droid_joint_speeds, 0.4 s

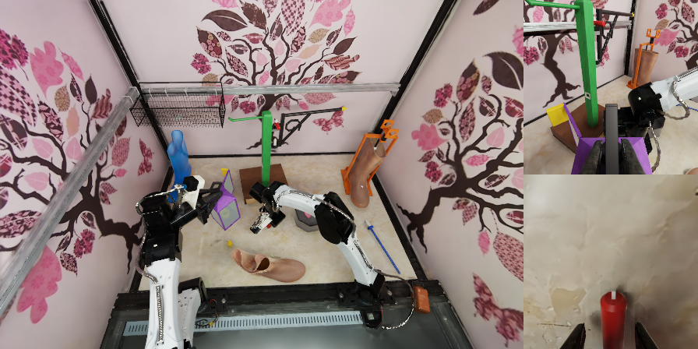R joints 47 134 108 -64 2 -83, 307 16 25, 1 -4 -100, 76 65 -2, 38. L joints 13 43 47 -16 60 8, 246 208 361, 67 -74 -10, -74 -68 3, 18. Camera -137 84 911, 64 -3 -77, -4 -100 0

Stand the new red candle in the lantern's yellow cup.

[0.00, 0.02, -0.06, 0.05, 0.01, 0.01, 0.57, 0.00, 0.00, 0.00, 0.00, 0.00, 0.00, 1.00]
